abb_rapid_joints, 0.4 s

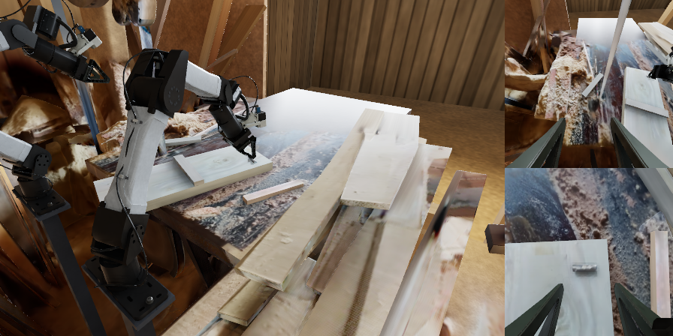R joints 19 127 102 -43 19 35, 504 -119 74, 44 -20 -87, -36 -93 3, 72. L joints 20 50 61 -47 17 12, 270 272 295, 82 -2 -57, -2 -100 1, 62. Camera -148 -677 485, 68 56 -48, 63 -77 0
T_ROB_R: MoveAbsJ [18.6,126.7,101.8,-43.0,19.0,35.1], vmax, fine, tool0;
T_ROB_R: g_MoveTo 71.9;
T_ROB_L: MoveAbsJ [19.5,50.2,61.0,-47.3,17.0,11.6], vmax, fine, tool0;
T_ROB_L: g_MoveTo 62.4;

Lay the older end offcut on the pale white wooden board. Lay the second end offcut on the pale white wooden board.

T_ROB_R: MoveAbsJ [16.1,122.9,100.7,-44.1,17.5,34.1], vmax, fine, tool0;
T_ROB_R: g_MoveTo 73.2;
T_ROB_L: MoveAbsJ [23.2,59.2,55.7,-42.4,22.3,25.5], vmax, fine, tool0;
